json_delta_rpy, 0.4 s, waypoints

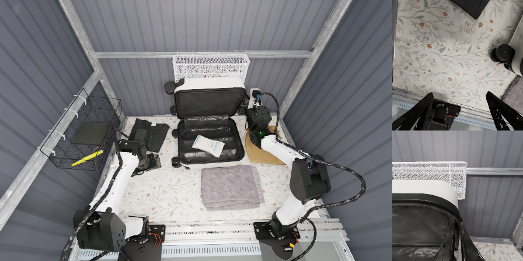R 539 -199 346, 99 6 14, 7 -100 0, 10. L 242 292 166, 19 7 -98, 33 -94 0, 92. Camera -120 72 882, 64 -2 -77, -3 -100 1

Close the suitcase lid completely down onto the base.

{"right": {"position": {"x": -3.1, "y": -0.9, "z": -22.1}, "rotation": {"roll": -0.2, "pitch": 2.4, "yaw": -0.3}, "grip": 0.00}, "left": {"rotation": {"roll": 0.0, "pitch": 0.0, "yaw": 0.1}, "grip": 1.00}}
